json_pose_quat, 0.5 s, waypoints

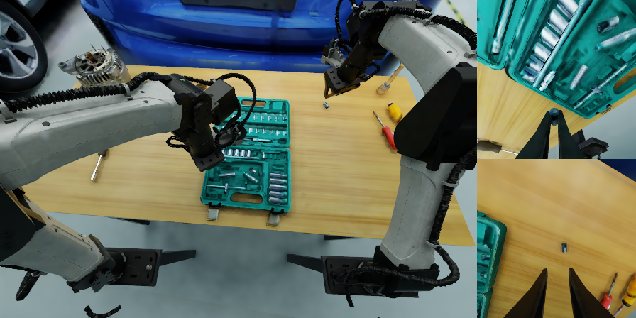R 507 -279 80, 16 3 -99, 34 -94 3, 31. L 263 94 70, 0 1 -100, -85 -53 0, 11. Camera 56 -3 548, 42 3 -91, 3 -100 -1
{"right": {"position": [0.507, -0.279, 0.080], "rotation": [0.001, -0.981, -0.174, -0.081], "gripper": 0.031}, "left": {"position": [0.263, 0.094, 0.070], "rotation": [0.002, -0.875, 0.484, 0.003], "gripper": 0.011}}

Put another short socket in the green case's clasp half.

{"right": {"position": [0.514, -0.294, 0.062], "rotation": [0.011, -0.981, -0.174, -0.088], "gripper": 0.032}, "left": {"position": [0.255, 0.064, 0.068], "rotation": [-0.002, -0.862, 0.506, -0.002], "gripper": 0.000}}
